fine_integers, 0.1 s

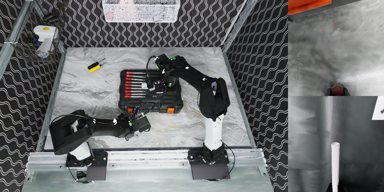R 346 -112 91, 0 -1 -100, 100 4 0, 5. L 160 88 15, 39 -1 -92, -22 -97 -9, 11. Camera -148 40 944, 48 -2 -88, -2 -100 2
34560,-11222,9105,21781,22580,-54,516,15988,8815,1488,-30143,3664,-6182,1084

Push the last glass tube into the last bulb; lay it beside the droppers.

34556,-11227,9105,21781,22580,-60,0,15854,8879,1673,-30138,3815,-5959,0
